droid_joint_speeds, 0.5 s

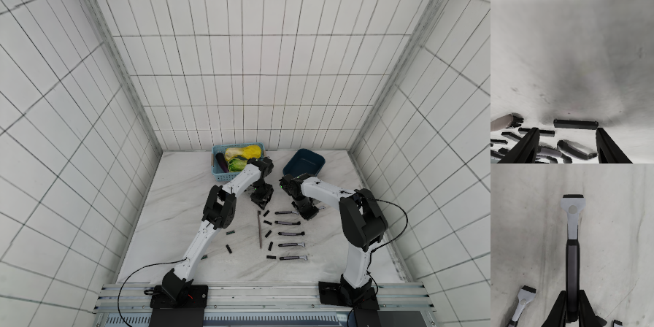R joints 34 111 77 -67 21 90, 298 -215 52, 0 -40 -92, -87 -46 20, 12. L joints -35 154 142 -79 20 -90, 378 -31 17, -22 -26 -94, 82 -57 -3, 52. Camera -118 61 892, 65 0 -76, 0 -100 -1

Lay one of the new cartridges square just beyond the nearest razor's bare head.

[0.00, 0.06, 0.11, -0.08, -0.05, 0.08, 1.00, 0.03, -0.52, -0.60, 0.09, -0.10, 0.23, 0.38]
